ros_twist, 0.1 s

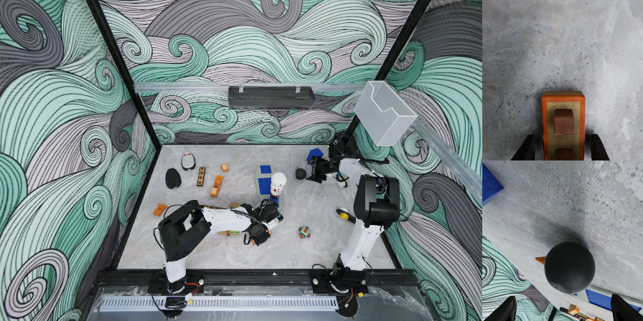R 474 -284 81, 47 35 -81, -88 21 -42, 79. L 174 -22 16, 13 -23 -97, -87 -49 0, 47. Camera -138 68 869, 66 -1 -75, 0 -100 0

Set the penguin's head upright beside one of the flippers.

right_twist: {linear: {x: 0.000, y: 0.000, z: 0.000}, angular: {x: 0.00, y: 0.00, z: 0.00}}
right_gripper: {position: 0.079}
left_twist: {linear: {x: 0.000, y: 0.000, z: 0.000}, angular: {x: 0.00, y: 0.00, z: 0.00}}
left_gripper: {position: 0.048}
